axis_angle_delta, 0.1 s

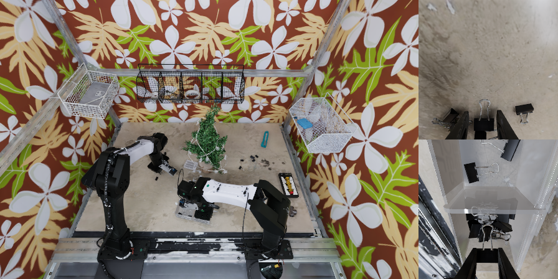R 136 -43 57, -2 -8 -100, 98 -20 0, 24. L 377 210 20, 0 0 -100, -84 54 -1, 28. Camera -116 -51 891, 64 0 -77, 0 -100 0

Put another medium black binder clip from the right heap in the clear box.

right position: 0.1 -0.2 -1.0; rotation: -0.58 0.00 0.81 1.1; gripper: 1.3
left position: -0.3 -0.1 -0.8; rotation: 0.46 0.86 0.21 0.7; gripper: 2.8
